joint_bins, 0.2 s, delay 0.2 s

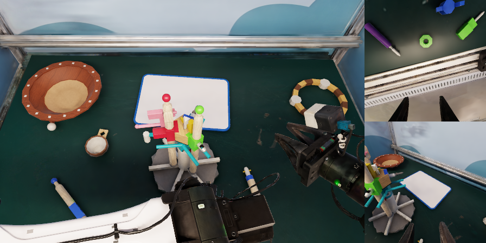R joints 4 39 34 -14 -30 -15, 267 -203 252, 79 54 -29, 59 -80 9, 30. L joints -77 102 88 -72 5 -65, 64 -29 135, -7 -9 -99, -21 -97 10, 43. Camera 4 10 703, 54 -1 -84, -1 -100 1

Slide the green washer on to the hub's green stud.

128 128 128 128 128 128 83 130 139 130 134 127 128 113
